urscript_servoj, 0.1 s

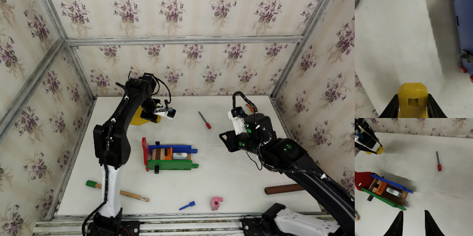R joints 30 61 60 -39 -1 15, 273 -136 259, 67 41 -62, 37 -91 -21, 28. L joints -16 127 129 -78 9 92, 451 147 162, 17 -22 -96, -93 30 -23, 38. Camera -149 59 875, 64 -2 -77, -2 -100 0
servoj([0.5249, 1.0579, 1.0527, -0.6753, -0.0127, 0.2655]) # right
rq_move(178) # right
servoj([-0.2775, 2.2207, 2.2437, -1.3571, 0.1559, 1.5975]) # left
rq_move(153) # left

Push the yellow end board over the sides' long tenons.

servoj([0.6142, 1.1149, 1.1347, -0.7269, 0.1536, 0.5292]) # right
servoj([-0.3243, 2.1585, 2.2316, -1.2979, 0.2777, 1.3799]) # left
rq_move(188) # left
